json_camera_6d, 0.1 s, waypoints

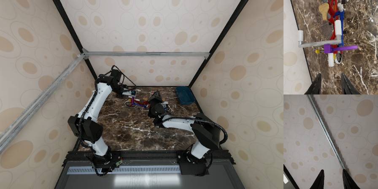R 114 -15 656, 26 -81 53, -41 40 82, 32. L -114 3 682, 36 31 88, -21 95 -25, 34. Camera 793, 1 -65 -76
{"right": {"position": [0.114, -0.015, 0.656], "rotation": [0.874, 0.427, 0.233, -0.414, 0.402, 0.817], "gripper": 0.032}, "left": {"position": [-0.114, 0.003, 0.682], "rotation": [0.908, 0.092, -0.409, -0.208, 0.946, -0.248], "gripper": 0.034}}

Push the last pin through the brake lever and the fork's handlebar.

{"right": {"position": [0.184, -0.037, 0.676], "rotation": [0.826, 0.540, 0.159, -0.390, 0.346, 0.853], "gripper": 0.033}, "left": {"position": [-0.089, 0.014, 0.679], "rotation": [0.912, 0.131, -0.389, -0.231, 0.948, -0.221], "gripper": 0.034}}
